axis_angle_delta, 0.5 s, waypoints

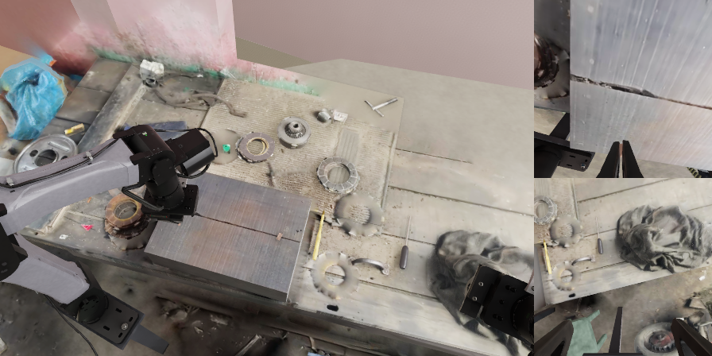R 273 -355 322, 48 1 -88, -1 -100 -2, 92. L 229 213 139, -1 0 -100, 40 -92 0, 4. Camera 8 -110 861, 47 24 -85, 45 -89 0

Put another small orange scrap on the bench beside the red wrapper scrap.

right position: 0.0 0.0 0.0
left position: -3.4 21.2 0.0; rotation: 0.01 -0.06 -1.00 3.3; gripper: 0.0
